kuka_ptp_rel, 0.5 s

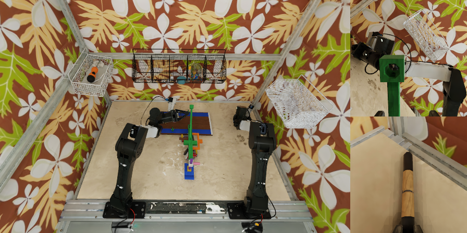R joints -7 140 92 14 31 23, 595 -459 12, 63 -60 -49, -70 -71 -2, 11. L joints -19 128 76 69 61 -70, 456 -6 206, 16 -98 14, -57 2 82, 42. Camera -109 64 874, 63 0 -78, 0 -100 1

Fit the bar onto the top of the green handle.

R: PTP_REL {A1 -0.08, A2 -6.65, A3 -1.81, A4 -5.54, A5 -4.02, A6 -4.58}
R: GRIP(0.0)
L: PTP_REL {A1 -1.95, A2 1.28, A3 3.16, A4 -3.07, A5 -1.93, A6 1.23}
L: GRIP(42.4)
